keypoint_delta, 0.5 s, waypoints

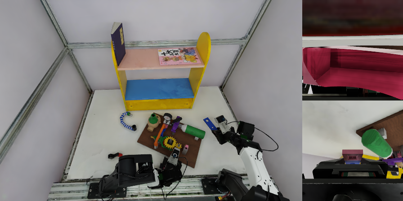R 374 750 396, -26 65 71, -91 7 -41, 34. L 136 844 298, 42 26 87, -90 -2 44, 4. Camera 877, -1 76 65, 100 2 0

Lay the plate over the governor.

R400444469417513457460508439 L495509500506516491497517494
